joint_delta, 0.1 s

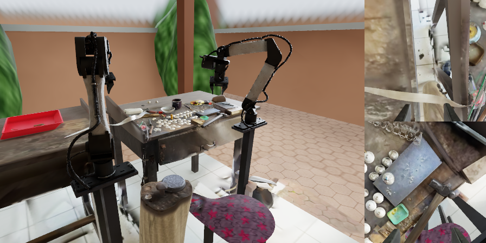R joints 30 68 59 -74 19 73, 204 -345 156, 27 -22 -94, -68 -73 -3, 51. L joints -23 110 110 -69 -5 -16, 413 239 205, 37 -7 -93, -11 -99 3, 34. Camera -670 569 452, 75 -56 -36, -60 -80 0

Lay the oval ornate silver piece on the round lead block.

R538521474497519631501 L464547537516480459499
